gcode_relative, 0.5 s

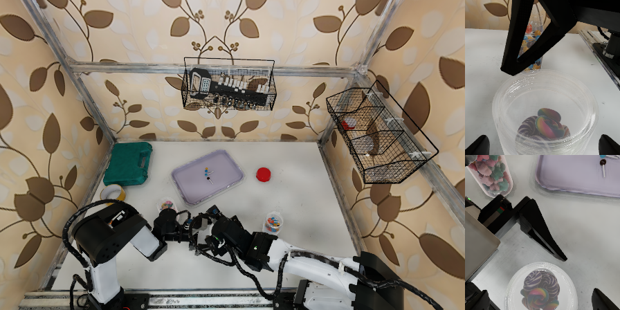R 206 -20 120, 54 45 -71, 64 -77 0, 80. L 209 -8 71, 0 -98 -18, -100 -1 3, 86. Camera -61 -50 850, 64 -3 -77, -1 -100 2

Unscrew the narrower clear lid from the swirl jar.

T1 G91 G1 X0.0 Y-0.2 Z-0.5 A0.0 B0.0 C0.0 S79.4
T2 G91 G1 X0.4 Y0.2 Z-0.6 A0.1 B0.0 C0.1 S86.6
